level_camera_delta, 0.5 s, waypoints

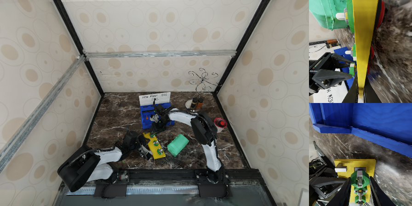R -14 821 410, -51 82 -24, 75 57 35, 39. L -52 825 352, 66 58 48, -51 81 -28, 8. Camera 883, -1 76 65, 100 1 0

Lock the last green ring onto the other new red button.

R501503499499500502487 L500499501500499500492
